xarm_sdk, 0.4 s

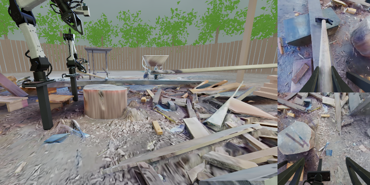R 278 -323 589, 48 -2 -88, -2 -100 2, 94. L 75 486 303, 69 5 -73, 10 -99 2, 28. Camera 523 -1158 404, 12 97 -22, 99 -12 0
right.set_servo_cartesian([277.5, -322.8, 588.6, 178.8, -28.4, -0.5])
right.set_gripper_position(850)
left.set_servo_cartesian([74.7, 486.0, 302.6, 178.3, -43.4, 6.8])
left.set_gripper_position(249)

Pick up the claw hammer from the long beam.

left.set_servo_cartesian([83.1, 489.6, 318.8, 179.2, -47.6, 6.7])
left.set_gripper_position(0)
